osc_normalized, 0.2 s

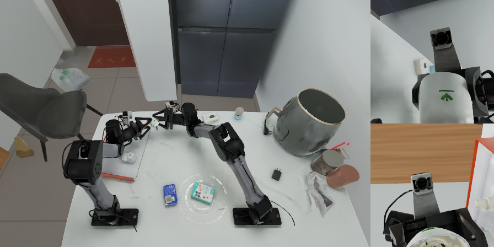R 442 149 147, 4 100 2, -4 3 -100, 50. L 412 184 141, 61 -77 -18, -7 -27 96, 81. Camera -166 -24 980, 57 2 -82, 0 -100 -3

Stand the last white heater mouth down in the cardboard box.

[0.000, 0.000, 0.000, 0.000, 0.000, 0.000, 0.81, -0.010, -0.002, -0.003, -0.001, 0.002, -0.007, -0.77]
